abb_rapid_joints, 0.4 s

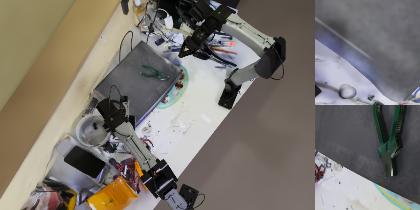R joints -18 74 70 -69 -44 -5, 277 -276 239, 41 60 -68, 5 -76 -65, 42. L joints -27 120 108 -71 11 39, 374 86 131, 3 -23 -97, -92 -40 6, 9. Camera 142 246 1198, 13 -27 -96, -90 -43 -1
T_ROB_R: MoveAbsJ [-18.1,74.1,70.1,-69.3,-44.5,-4.9], vmax, fine, tool0;
T_ROB_R: g_MoveTo 42.1;
T_ROB_L: MoveAbsJ [-26.8,119.7,108.3,-70.9,10.7,38.7], vmax, fine, tool0;
T_ROB_L: g_MoveTo 8.9;

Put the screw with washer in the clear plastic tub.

T_ROB_R: g_MoveTo 42.5;
T_ROB_L: MoveAbsJ [-20.1,132.5,131.7,-79.3,8.5,37.4], vmax, fine, tool0;
T_ROB_L: g_MoveTo 3.0;
